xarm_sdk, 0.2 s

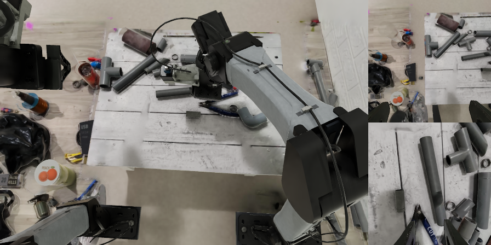R 351 -14 95, 14 30 -95, 99 -2 14, 35. L 280 269 318, 48 -2 -88, -2 -100 1, 92. Camera 62 -14 727, 29 5 -96, 5 -100 -4
right.set_servo_cartesian([351.0, -13.7, 94.6, 171.7, -17.2, 91.3])
right.set_gripper_position(327)
left.set_servo_cartesian([279.9, 269.3, 318.4, 179.5, -28.6, -0.8])
left.set_gripper_position(850)

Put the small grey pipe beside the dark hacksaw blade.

right.set_servo_cartesian([321.8, -8.0, 81.8, 174.7, -21.2, 90.3])
right.set_gripper_position(352)
left.set_servo_cartesian([280.0, 269.2, 318.6, 179.5, -28.6, -0.8])
